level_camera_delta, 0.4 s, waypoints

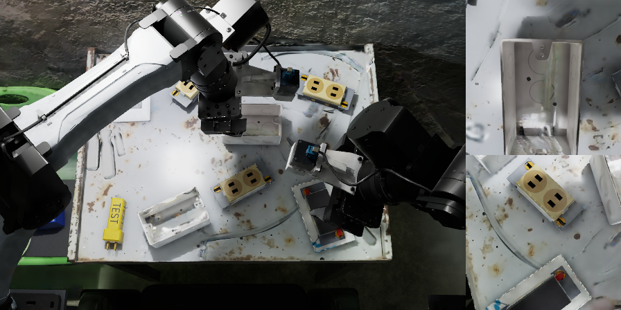R 109 699 182, -51 85 17, 29 -1 96, 80. L -18 749 327, 26 97 -1, -4 0 -100, 81. Camera 1504, -3 95 31, 100 3 0

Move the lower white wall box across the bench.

R500500500500500500501 L519577504501498499501
